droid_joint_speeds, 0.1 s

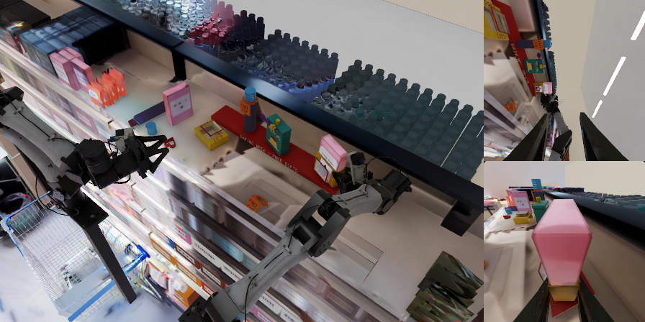R joints -13 158 133 -35 -73 -60, 594 -276 89, 36 90 -25, 93 -37 0, 36. L joints -75 59 23 36 -63 -90, 213 82 280, 98 -21 0, 0 0 100, 45. Camera -190 -532 1023, 50 42 -75, 64 -77 0

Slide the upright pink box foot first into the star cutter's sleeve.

[-0.01, 0.11, 0.26, -0.32, 0.07, -0.10, 0.38, 0.00, 0.00, 0.00, 0.00, 0.00, 0.00, 0.51]
